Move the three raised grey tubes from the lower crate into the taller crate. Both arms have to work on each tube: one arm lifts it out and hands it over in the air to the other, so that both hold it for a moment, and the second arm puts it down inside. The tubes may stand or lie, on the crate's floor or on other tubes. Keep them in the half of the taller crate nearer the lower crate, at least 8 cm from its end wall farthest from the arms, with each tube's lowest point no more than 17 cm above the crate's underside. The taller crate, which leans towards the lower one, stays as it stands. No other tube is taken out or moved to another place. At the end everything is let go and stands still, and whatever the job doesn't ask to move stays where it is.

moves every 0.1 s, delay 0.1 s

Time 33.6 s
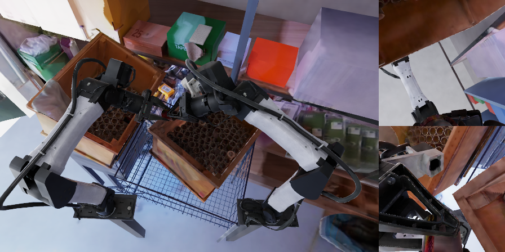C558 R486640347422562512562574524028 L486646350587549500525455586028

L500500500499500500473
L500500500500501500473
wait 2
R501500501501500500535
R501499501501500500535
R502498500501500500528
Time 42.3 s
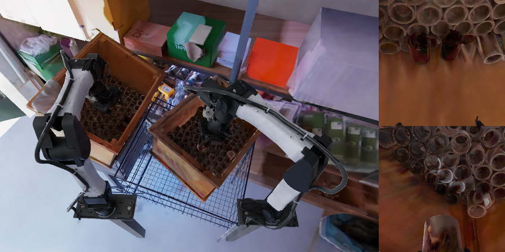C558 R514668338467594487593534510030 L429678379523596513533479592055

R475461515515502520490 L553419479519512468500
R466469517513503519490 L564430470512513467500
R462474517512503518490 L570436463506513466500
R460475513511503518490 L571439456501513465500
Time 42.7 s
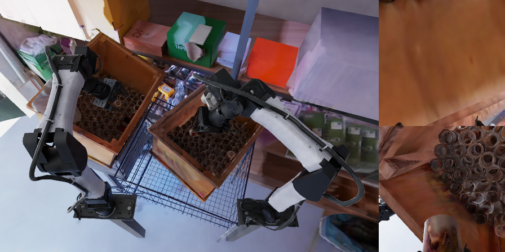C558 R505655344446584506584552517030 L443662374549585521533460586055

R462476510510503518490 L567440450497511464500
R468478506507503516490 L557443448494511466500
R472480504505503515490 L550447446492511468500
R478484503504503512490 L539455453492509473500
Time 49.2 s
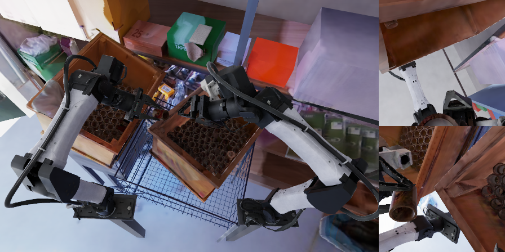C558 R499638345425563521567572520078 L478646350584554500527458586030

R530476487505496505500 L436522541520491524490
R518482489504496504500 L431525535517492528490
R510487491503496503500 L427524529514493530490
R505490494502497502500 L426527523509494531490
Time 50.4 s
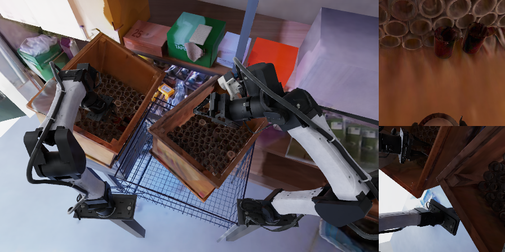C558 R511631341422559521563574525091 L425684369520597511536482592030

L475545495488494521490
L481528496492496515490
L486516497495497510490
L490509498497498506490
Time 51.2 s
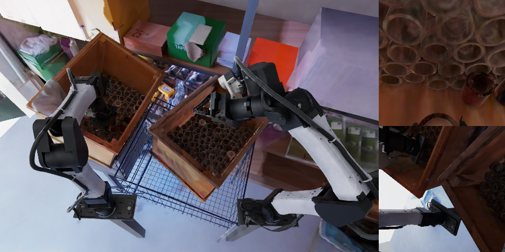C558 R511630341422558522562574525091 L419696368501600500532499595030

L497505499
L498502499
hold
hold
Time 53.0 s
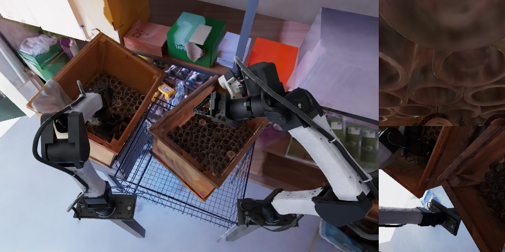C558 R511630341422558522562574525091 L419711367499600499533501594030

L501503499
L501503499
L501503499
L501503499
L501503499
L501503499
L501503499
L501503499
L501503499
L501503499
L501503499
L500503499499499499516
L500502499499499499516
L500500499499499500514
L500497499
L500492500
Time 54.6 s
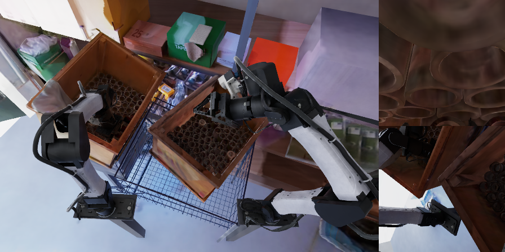C558 R511630341422558521562574525091 L419712368499600499532501595044

L500488500
L499480502
L499472505
L500458511505501500500
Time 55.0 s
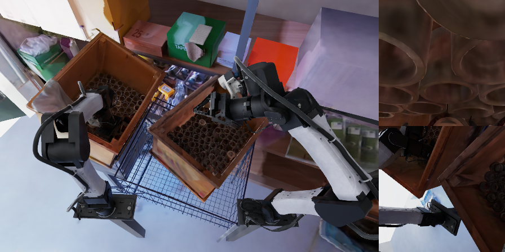C558 R511630341422559521562574525091 L419711365499600495532505595044

L501449514507501500500
L508431513511501500540
L514417512515501500540
L519412508519500499526
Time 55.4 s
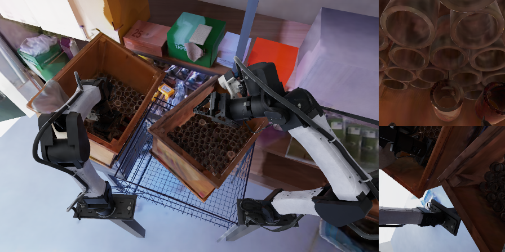C558 R511630341422559521562574525091 L421699365499600493533507594074

L520416504520499499508
L517431498516498498500
L514443496514498498500
L508460497510498498500
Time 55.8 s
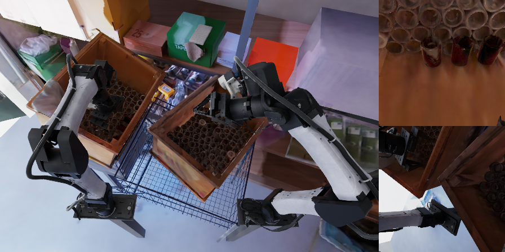C558 R511630341422559521562574525091 L427679366499600506534495594091

L504472498508499499500
L501479499507499499500
L500480499506500499500
L500480499506500499500
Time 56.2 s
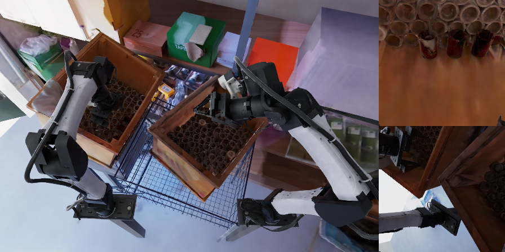C558 R511630341422559521562574525091 L428674366500600509532491594091

L500480499506500499500
L500483500506500499500
L500489499503500499500
L500496499
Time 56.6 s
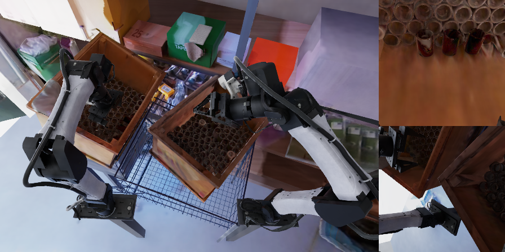C558 R511630341422559521562574525091 L428670366500599514532487594091

hold
hold
hold
hold
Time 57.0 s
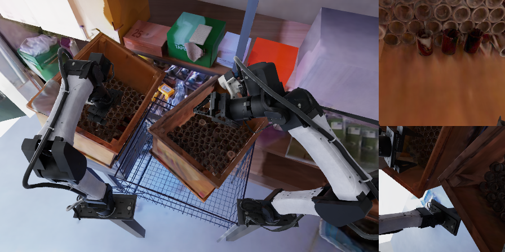C558 R511630341422559521562574525091 L428669366500599515532486594091

hold
hold
hold
hold
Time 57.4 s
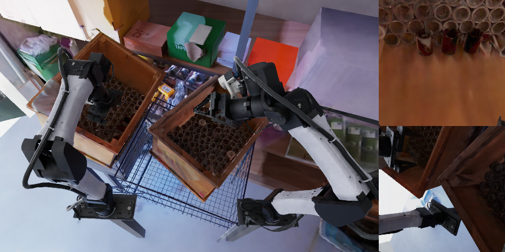C558 R511630341422559521562574525091 L428669365500599515532486594091

hold
hold
hold
hold
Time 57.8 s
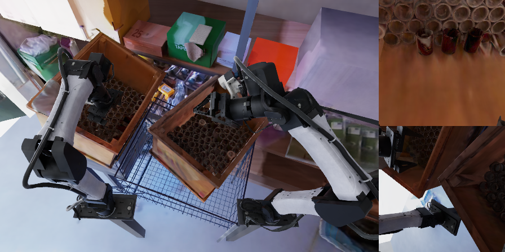C558 R511630341422559521562574525091 L428669365500599515532486594091

hold
hold
hold
hold
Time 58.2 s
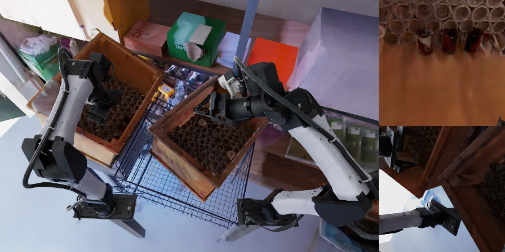C558 R511630341422559521562574525091 L429669366500599515532486594091

done
